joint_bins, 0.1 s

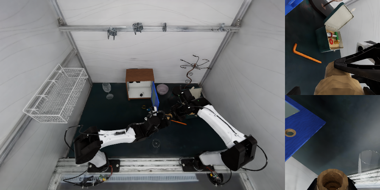R joints 23 79 74 -64 -22 82, 256 -128 201, 18 47 -86, -78 -47 -42, 37. L joints -65 88 52 14 -14 -68, 235 -95 198, 61 -71 -36, -14 -54 83, 80. Camera -130 65 883, 64 -1 -77, -1 -100 1

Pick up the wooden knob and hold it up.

128 129 128 127 129 127 0 128 128 128 129 129 128 102
